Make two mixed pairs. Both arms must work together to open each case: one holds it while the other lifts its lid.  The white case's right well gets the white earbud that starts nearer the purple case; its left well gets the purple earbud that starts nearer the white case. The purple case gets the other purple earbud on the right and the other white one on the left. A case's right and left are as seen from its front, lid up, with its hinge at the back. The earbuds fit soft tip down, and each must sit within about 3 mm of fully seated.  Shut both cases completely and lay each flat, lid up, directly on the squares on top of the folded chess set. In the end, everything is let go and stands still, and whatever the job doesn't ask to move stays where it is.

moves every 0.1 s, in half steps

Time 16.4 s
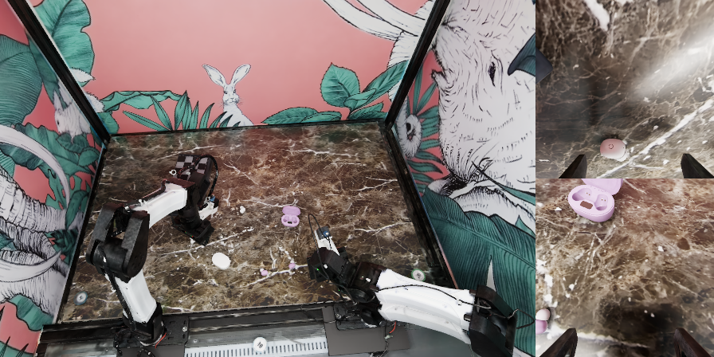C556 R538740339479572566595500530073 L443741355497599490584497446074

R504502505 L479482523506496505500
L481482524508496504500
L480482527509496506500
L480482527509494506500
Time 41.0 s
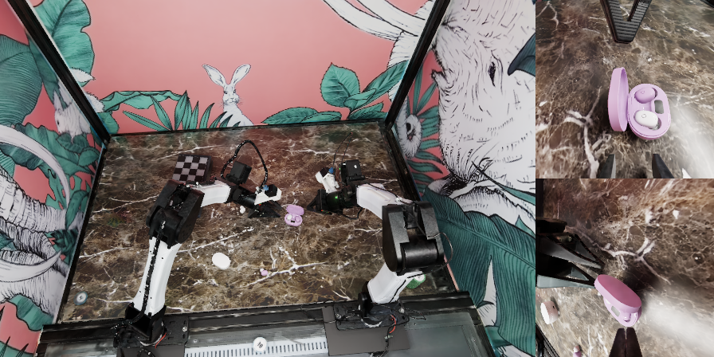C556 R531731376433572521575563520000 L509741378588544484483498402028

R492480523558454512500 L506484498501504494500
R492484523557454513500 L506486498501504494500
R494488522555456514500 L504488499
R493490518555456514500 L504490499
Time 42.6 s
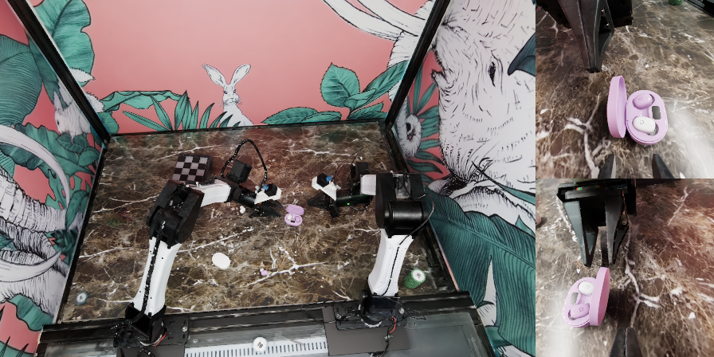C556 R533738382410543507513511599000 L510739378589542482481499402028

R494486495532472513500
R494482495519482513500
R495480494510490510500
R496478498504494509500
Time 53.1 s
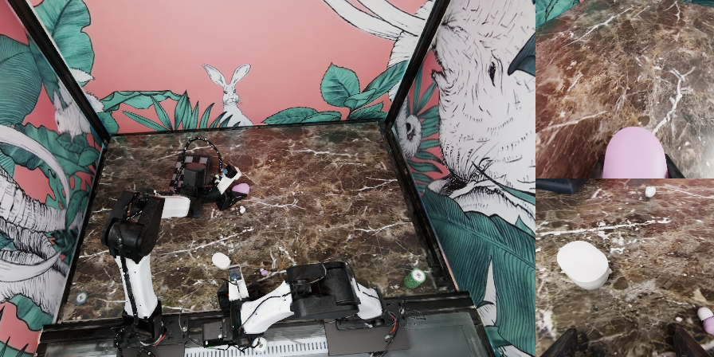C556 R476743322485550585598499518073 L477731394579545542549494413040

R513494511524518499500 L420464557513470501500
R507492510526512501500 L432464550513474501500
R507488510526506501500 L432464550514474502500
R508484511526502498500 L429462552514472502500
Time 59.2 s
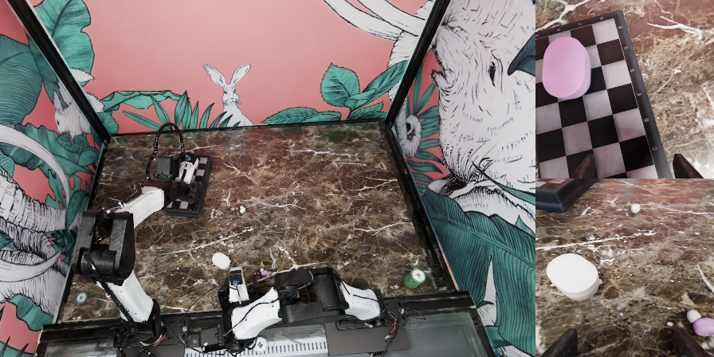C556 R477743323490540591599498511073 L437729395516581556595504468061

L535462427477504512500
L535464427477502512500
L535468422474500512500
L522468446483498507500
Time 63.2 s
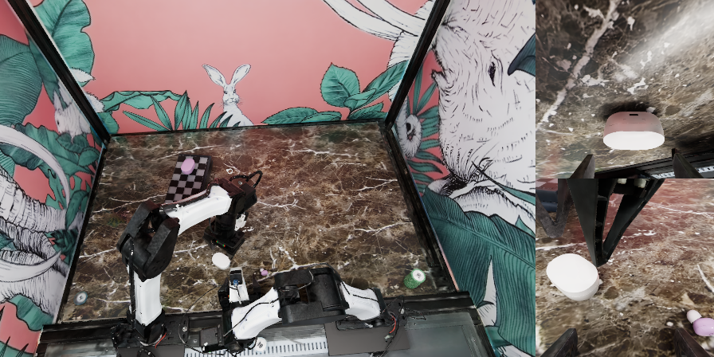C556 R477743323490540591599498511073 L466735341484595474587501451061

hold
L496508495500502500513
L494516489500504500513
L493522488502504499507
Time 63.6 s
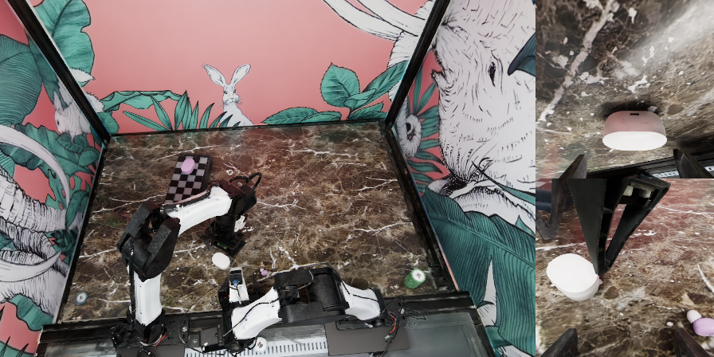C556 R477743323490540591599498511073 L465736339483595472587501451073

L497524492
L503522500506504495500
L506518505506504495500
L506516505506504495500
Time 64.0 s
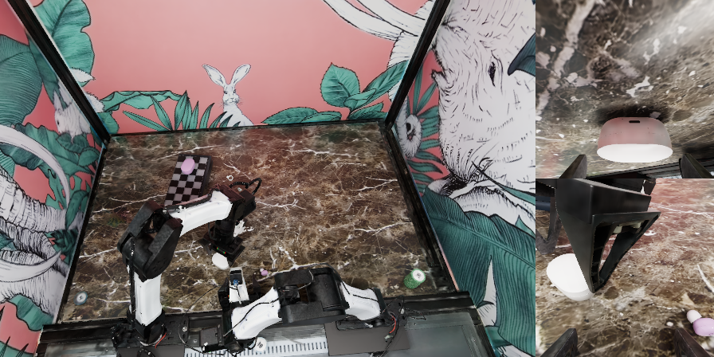C556 R477743323490540591599498511073 L465739338482594472587502450073

L504516505506502495500
L501520504505502496500
L502514506505502496500
L503510508505502496500
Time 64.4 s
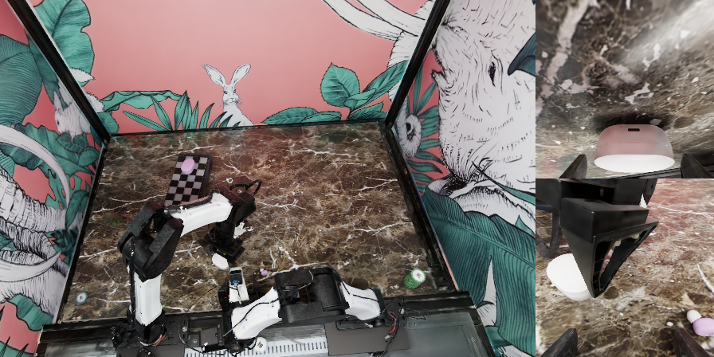C556 R477743323490540591599498511073 L465741337483595473586501450073

L503506508
L502506506
L501506504
L501506504
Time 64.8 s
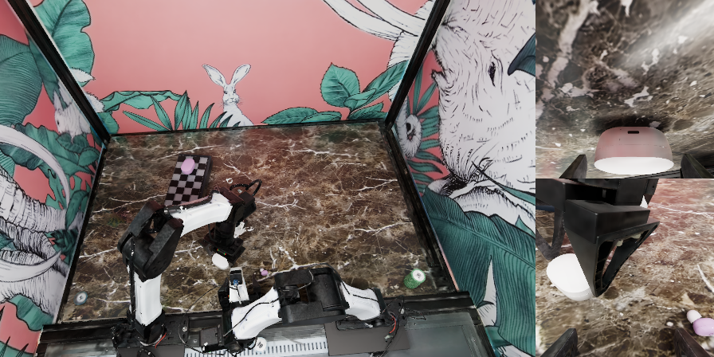C556 R477743323490540591599498511073 L465741338483595473586501450073

L501504504
L501502504
hold
hold
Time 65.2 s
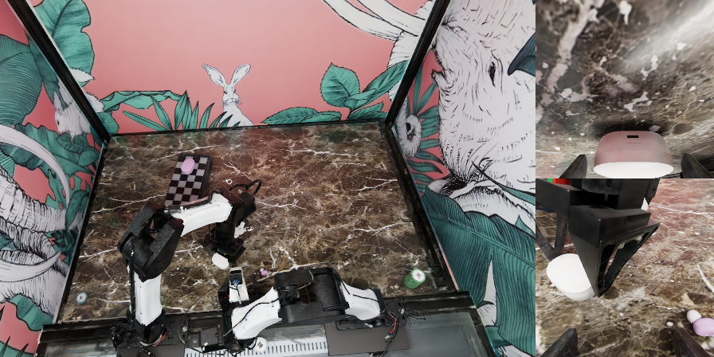C556 R477743323490540591599498511073 L465742338484595474586501450073

hold
hold
L499498498500500500492
L499498498500500500492
L499498498500500500484
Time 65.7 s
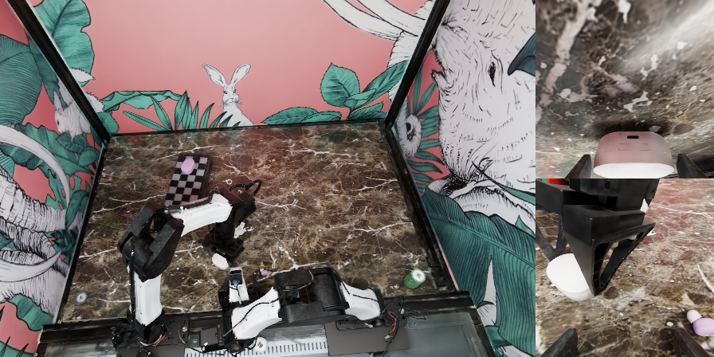C556 R477743323490540591599498511073 L465742338484595474586501449064

L500498500500500500486
L500498500500500500491
L500498500500500500494
L500496500500500500494
L500496500500500500494
L503482500500494500504
L504470499500488500500
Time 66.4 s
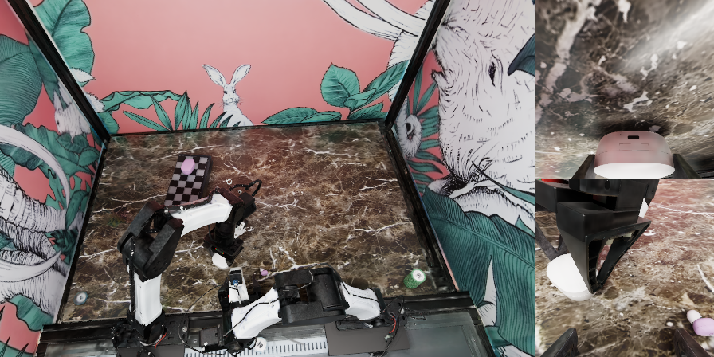C556 R477743323490540591599498511073 L465742338484595474586501450058

L515462497500474500500
L524458495502462499500
L537466490500450500500
L544476485497444500500
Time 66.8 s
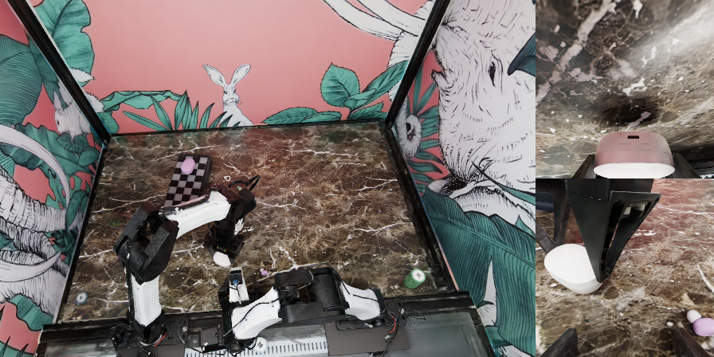C556 R477743323490540591599498511073 L467738338488596473593502464058

L554486482497442500500
L557490483497440500500
L543494488497454500500
L542500494499454498500
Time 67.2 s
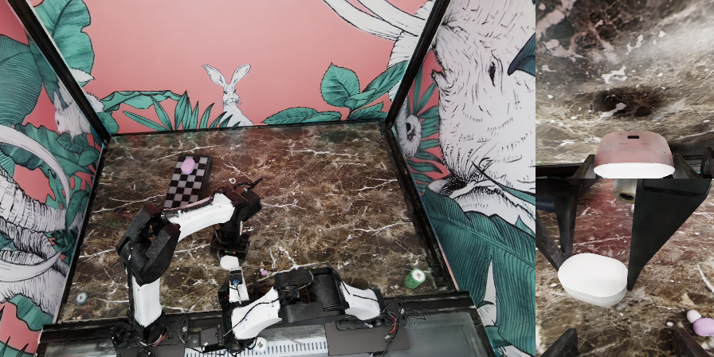C556 R477743323490540591599498511073 L472737335493595470599503486058

L542506499500452497500
L537506500502460496500
L530514500500468497500
L520518497499474498500
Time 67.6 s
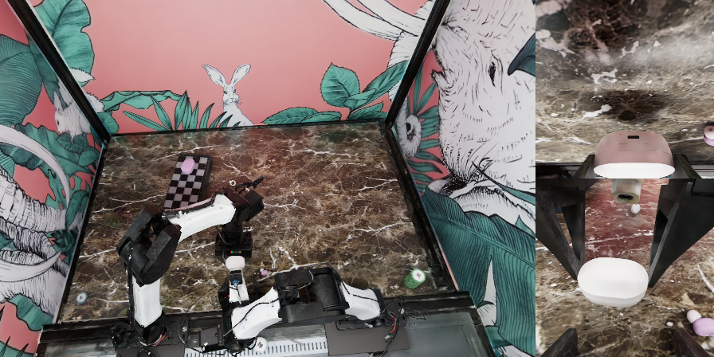C556 R477743323490540591599498511073 L476738335499596470600502502058

L516522495499478498500
L515522497499480498500
L513522498499486498500
L513522498498490497500
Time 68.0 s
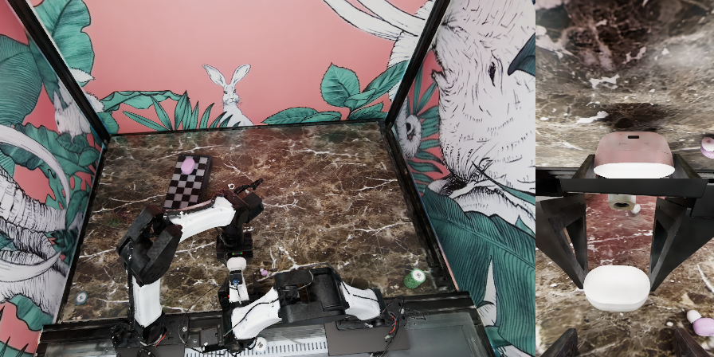C556 R477743323490540591599498511073 L476740335501596471600502509058

L510520497496494498500
L509518496496494498500
L508514497497494500500
L506514495496496501500
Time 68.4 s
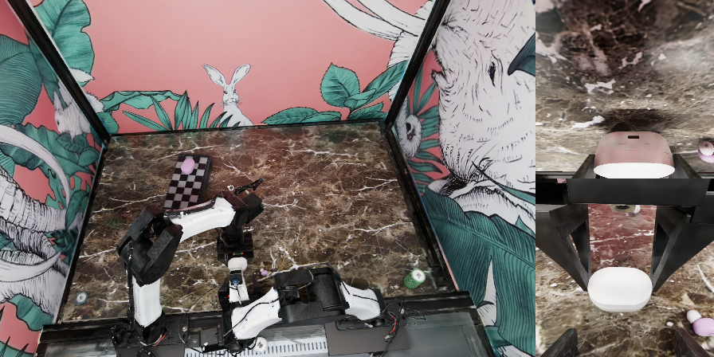C556 R477743323490540591599498511073 L477741335502596472599501510058

L506512495496496501500
L506512495496496501500
L506512495
L505510496
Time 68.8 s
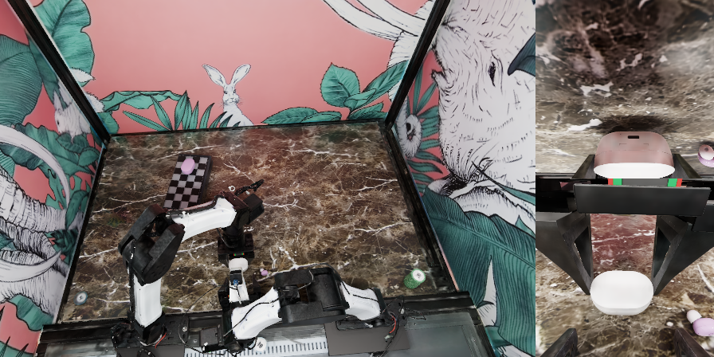C556 R477743323490540591599498511073 L477742335502596470599501512058

L503504498
hold
hold
hold
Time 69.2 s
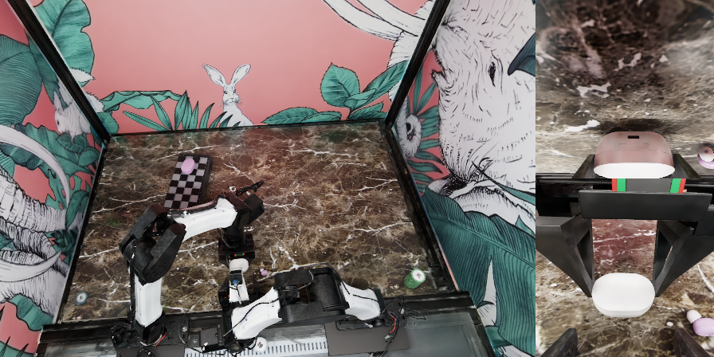C556 R477743323490540591599498511073 L478742335503595470599501512058

R499506506 L500500500500500500514
R497510510500502500500 L500500500500500500510
R494516519 L500500500500500500506
R492520523498504501500
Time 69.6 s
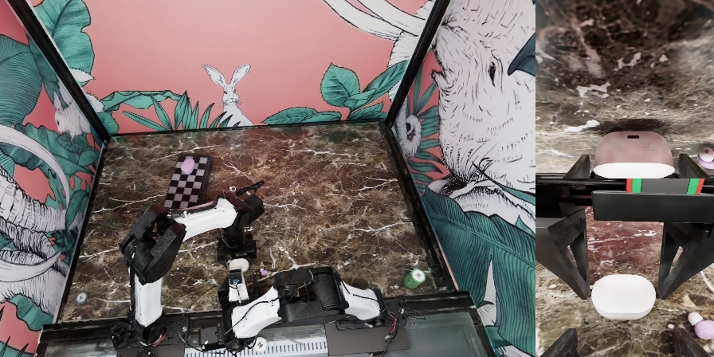C556 R477743324491540591599498511073 L478742335503595470599501512069

R492524526
R493524518
R494526512
R496526511
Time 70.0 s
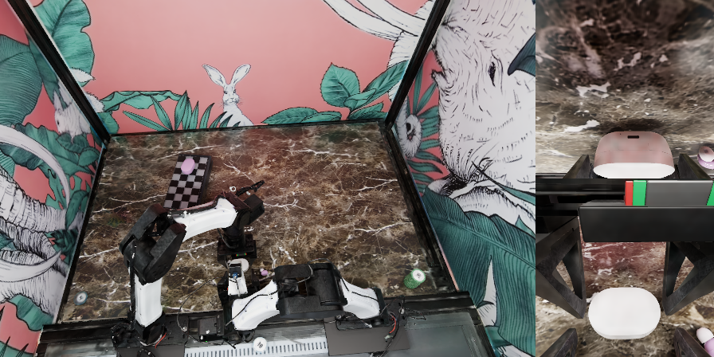C556 R476743328492540591600499509073 L478742335503595470599501512069

R495528514
R495528514
R496526515 L498498501
R497526512 L498496501
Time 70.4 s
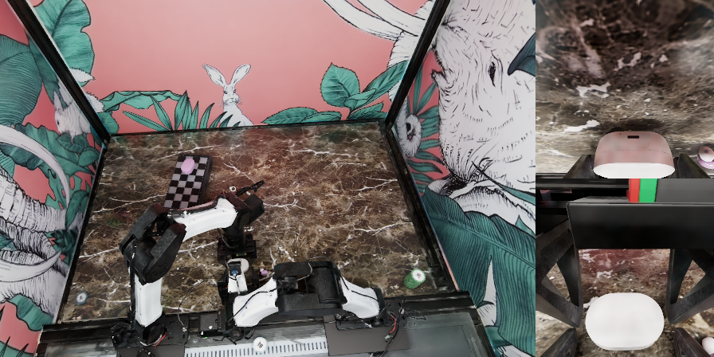C556 R476745330492540591600498510073 L478742335503595470599501512069

R498524507 L498494501
R497522502 L498494501
R498520501 L498494501
R498520501 L498494501
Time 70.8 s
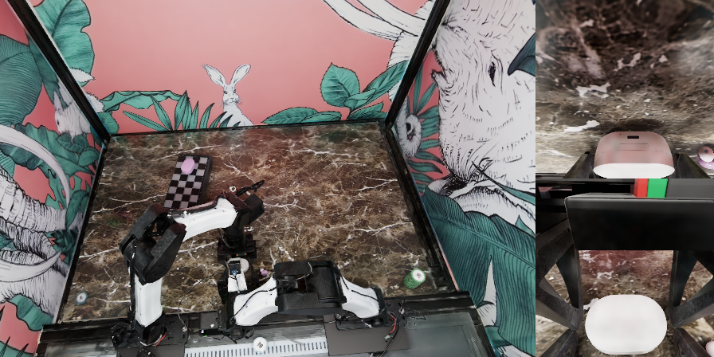C556 R476745330492540591599498510073 L478742335503595470599501512069

R498520501 L498494501
R501520502 L498494501
R501520502 L498494501
R503516500 L498494501
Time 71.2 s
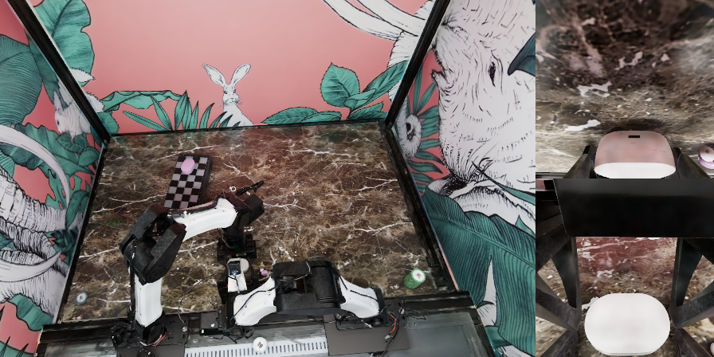C556 R475746331492540591599498510073 L477742334502595470599502512069

R502510499 L501494502
R502506499 L502494503
R502506499 L502496503
R502506499
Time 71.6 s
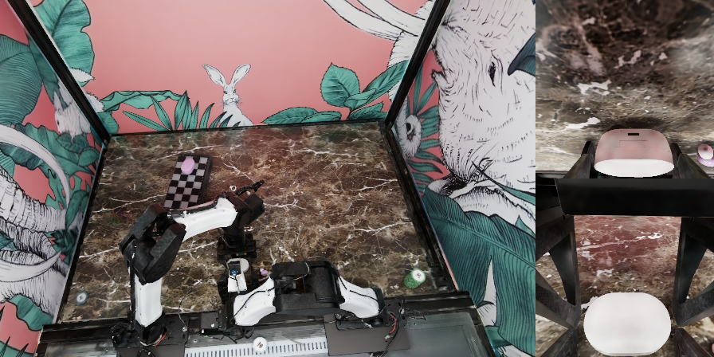C556 R475747331492540591599498510073 L478742335502595470599502512069

R502506499
R502506499
R502506499
R502506499
R502506499
R502504499
R502504499
R502504499
R503504500 L500498500
R503504500
R501504502 L498496501
R503504500
R504504502
R504504502
R503504500
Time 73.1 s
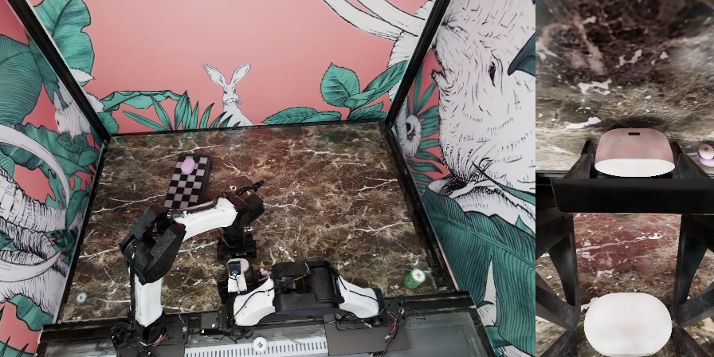C556 R475747331491539592599499510073 L477742335502595469599502512069

R503504500
R503504500
R503504500
R503504500
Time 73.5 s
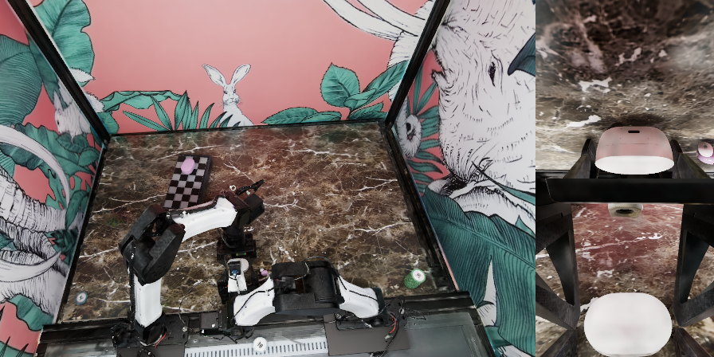C556 R475747331491539592599499510073 L477741335502595470599501512069

R503504500
R503504500
R503504500
R503504500
R503504500
R504504502
R504502502
R504504502
R504504502
R504504502
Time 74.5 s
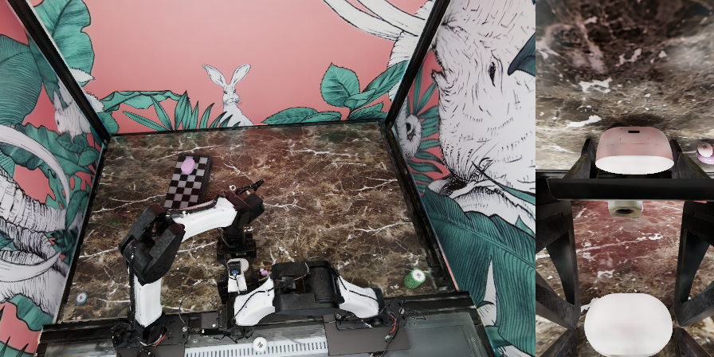C556 R475747331491539592599499510073 L477741335502595470599501512069

R503504500
R503504500
R504504502
R504502502
R503502500
R504504502
R503502500
R503504500
R503504500
R503504500
R503502500
R504504499
R504504499498502497492 L500500500500500500492
R504504499498502497492 L500500500500500500492
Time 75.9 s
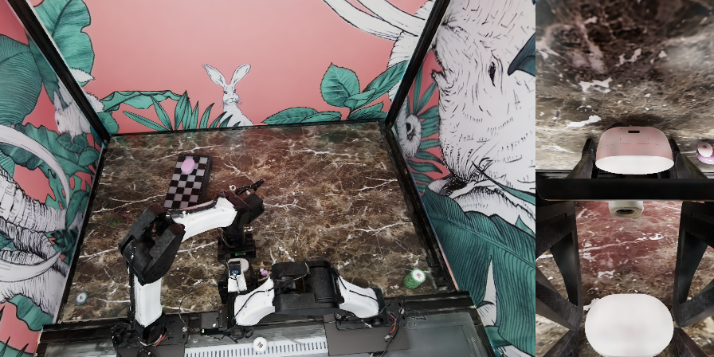C556 R475747331491539592599499510068 L477741335502595470599501512063

R504502499498502497484 L500500500500500500491
R504504499498502497485 L500500500500500500495
R504504499498500497490
R504502499499500498493 L504502499
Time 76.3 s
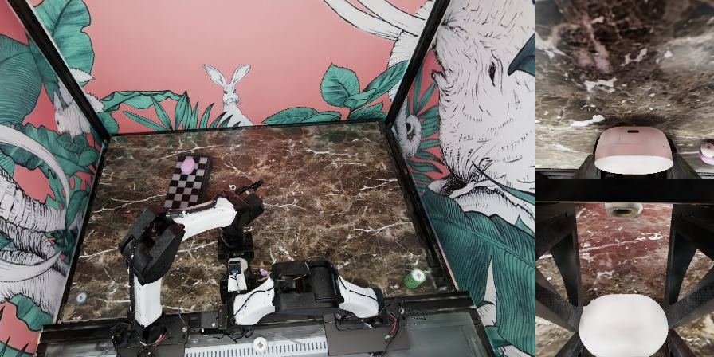C556 R475747331491539592600499510058 L477741335501595470599502512058

R504502499499500498494 L506502501
R504502499499500498494 L504502499
R504502499499500498504 L506500501
R503504500 L504498502
R503506500 L505492504496500498500
R503510500 L504488505490500497500
R503510500 L504484509488500497500
R499512496 L500482507483500497500
R497512492 L495480504480498500500
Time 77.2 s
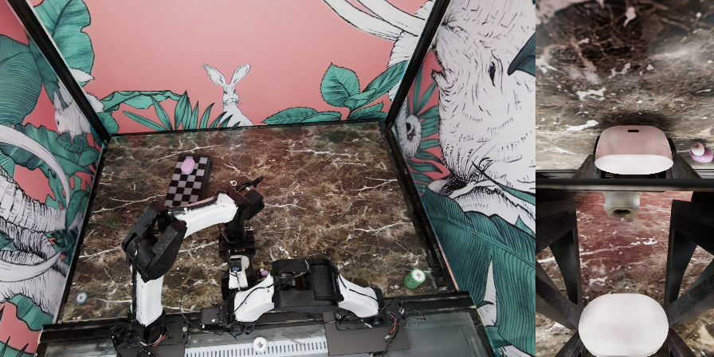C556 R477746334494538592600497508058 L478740337503595468599500511059

R495512486 L492480503481498501500
R493508488 L494486505484498502500
R495506486 L492492503487498502500
R494506489 L494494502488500504500
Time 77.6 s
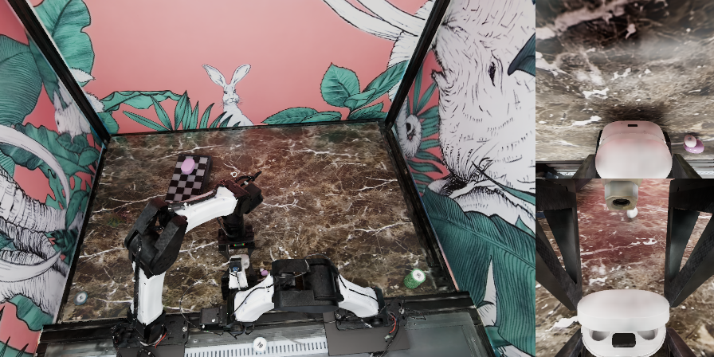C556 R477746334494538592600497508058 L478738339504593464599500511059

R494504489 L494498499490500503500
R494504489 L494500495490500503500
R494504489 L494502492490498503500
R494504489 L496502491490498503500
R494504489 L496502491490498503500
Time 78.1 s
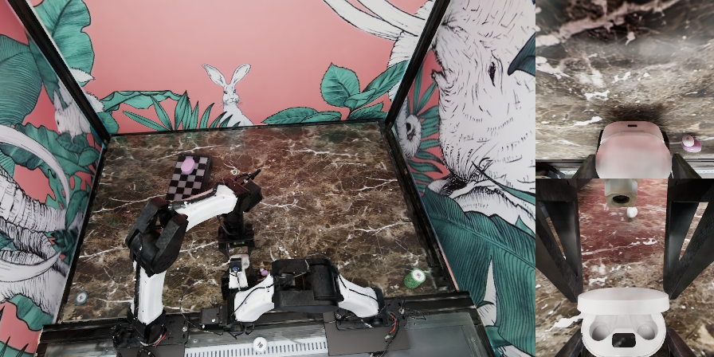C556 R477746334494538592600497508058 L478738340504593464599500511058

R494504489 L494502489491500504500
R494504489 L494502489492500503500
R494504489 L496502491492500503500
R496504491 L496502491494500502500
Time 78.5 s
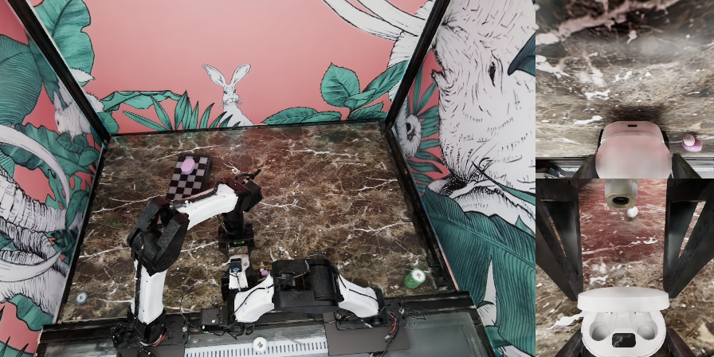C556 R476747333493538592600498508058 L478738340504592462599501511058

R496504491 L497502492
R495504494 L497502492
R496504495 L496502495
R496504495 L496502495
R496504495 L496502495
R496504495 L496502495
R496504495 L496502495
R496504495 L496502495
R496504495 L496502495
R496504495 L496502495
R496504495 L496502495
R496504495 L496502495
R496504495497500500517 L496502495498500501516
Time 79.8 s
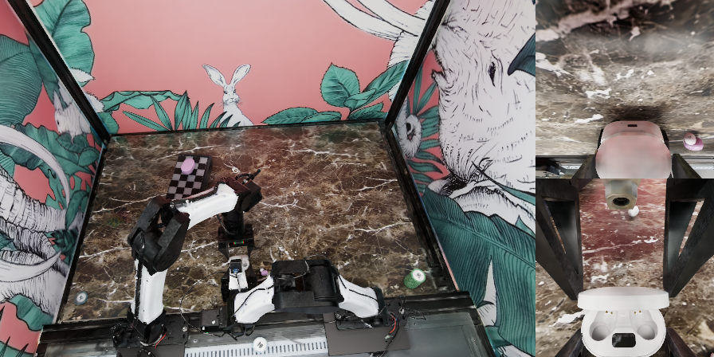C556 R476747333493538592600498508060 L477738339504592460599501511061

R496502495497500500517 L498502497500500503516
R496502495497498500511 L500498503504500502509
R494502495 L504496512510500500500
R494490485 L505476524520502500500
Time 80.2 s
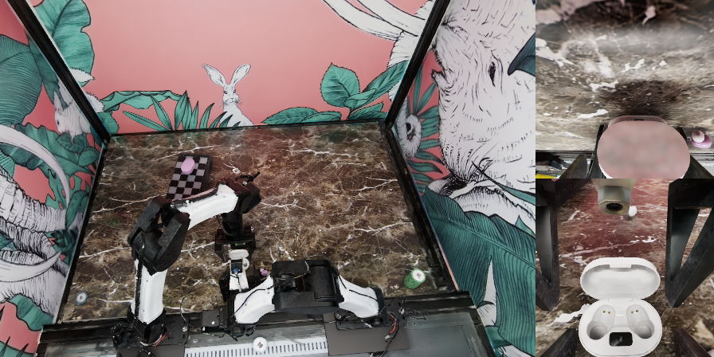C556 R477747333494538592600498508073 L476738338503591458599502511073

R495478474 L504456532531504502500
R503452463 L502440540543502511500
R511424457496494498500 L504428546552498516500
R534412472497490500500 L507438550552492524500
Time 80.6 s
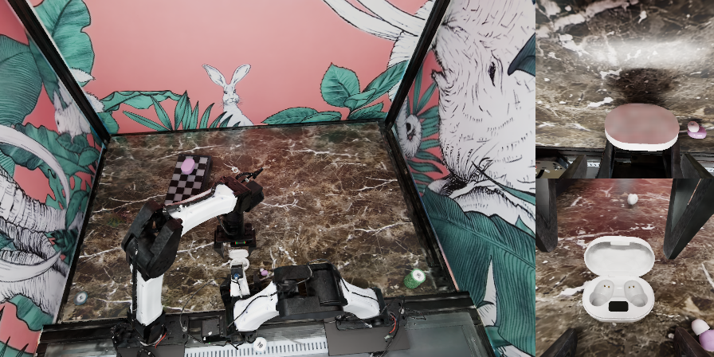C556 R479746325492545589599494511073 L476732339498595469599506509073

R552402494501488504500 L504454552547484530500
R547404513508490511500 L500470547539482526500
R536426518512488516500 L499478553540480528500
R532454516513486521500 L500486557541480532500
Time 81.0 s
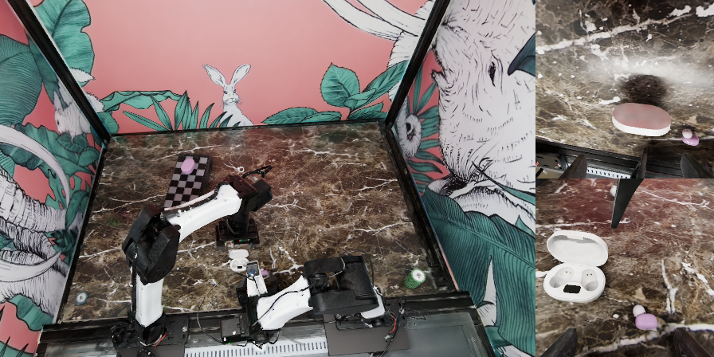C556 R492742324490553584598490518073 L476727343487597481597517517073

R525466517515488521500 L503490555537482527500
R501468514515490524500 L506494562541482529500
R475468513517492530500 L502496570547480530500
R466460515517496530500 L507496584554478532500
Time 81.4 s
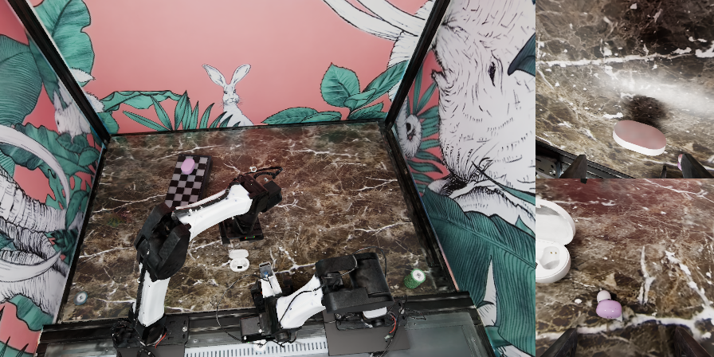C556 R500746324485554583596489524073 L477728348474596492592528526073

R466454515517498527500 L508498591558478532500
R468454514517500523500 L507498594561478532500
R471452514515502521500 L507498597564478530500
R473452515517502520500 L507496597567480527500
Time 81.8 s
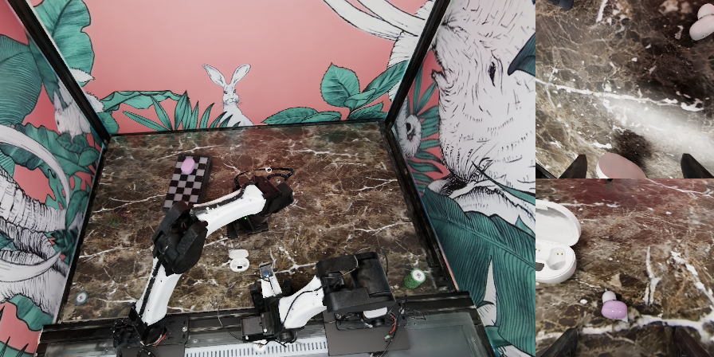C556 R498746323483554583596492526073 L478731357459591507584535540073

R475452516516502518500 L508496598569482526500
R477452517516504518500 L510496597571484522500
R482456516516504515500 L512496598574486520500
R487462517517506513500 L513496595576488516500
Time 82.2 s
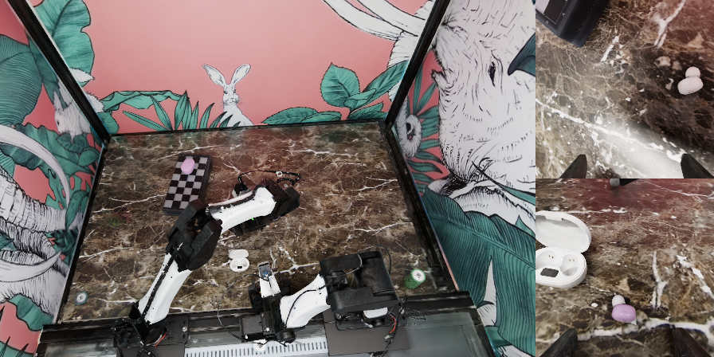C556 R496744323480552583596496526073 L477734366446581523576536554073

R492468516516504508500 L519494593577490513500
R492474513515504507500 L521488579565492507500
R496480508511504504500 L523486572565496504500
R496486505507502502500 L523484565563496501500
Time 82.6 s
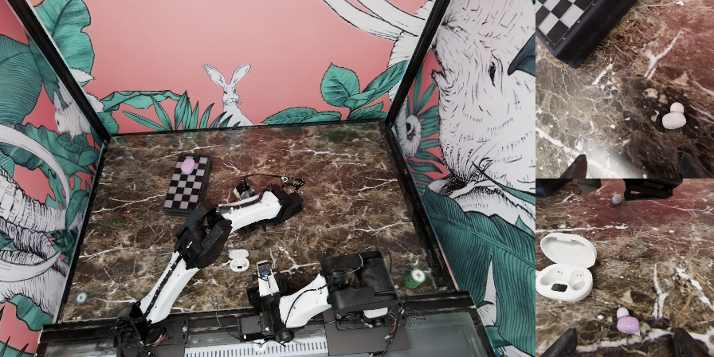C556 R495741325479547586597497525073 L477736373439571536571529564073

R502494503 L523484562563498501500
R507502502 L520488550550500500500
R506504501 L518492544548500502500
R506504501 L517492540551500502500
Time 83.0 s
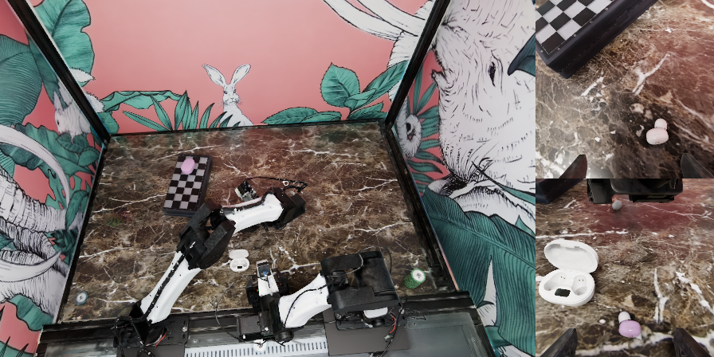C556 R494740325479546586597498525073 L478736376438564545570520569073

R504504499 L517496540554502502500
R504504499 L516496535550502503500
R504504499 L516494535548502502500
R503504500 L518490534547502500500
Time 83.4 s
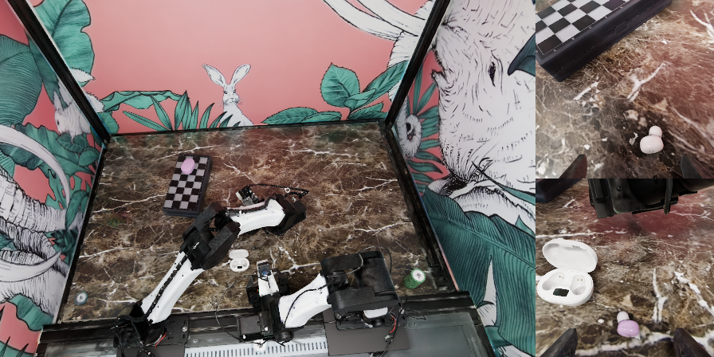C556 R495740325479546587597497525073 L478738377436556552569513571073

R502504499 L517488530540502500500
R502504499 L517486527534504499500
R502504499 L516482525529504499500
R503504500 L517482523526504498500
